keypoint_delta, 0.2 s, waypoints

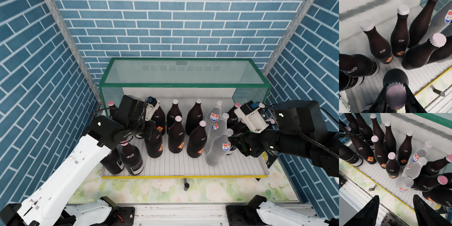R 234 411 255, -39 71 58, 82 -1 57, 59. L -70 490 350, 36 72 59, 86 0 -52, 26. Camera 798, 1 76 65, 100 -1 0

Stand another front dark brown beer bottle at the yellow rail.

R500500500496500497504500502 L502475492494477528539477502
